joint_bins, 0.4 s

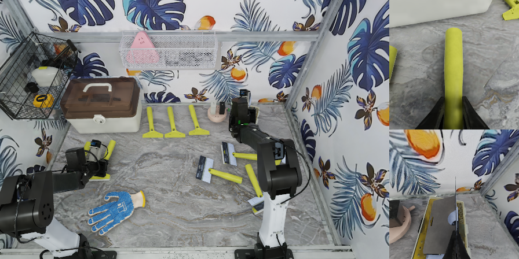R joints 8 116 79 11 31 -2, 572 -307 149, 83 -39 -39, -31 -91 26, 1. L joints 9 94 33 16 14 13, 381 326 24, 72 -12 -68, -17 -99 0, 23. Camera -128 -61 883, 62 -1 -78, -1 -100 0

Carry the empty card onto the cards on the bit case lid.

133 145 126 149 151 89 0 129 129 127 130 129 128 0
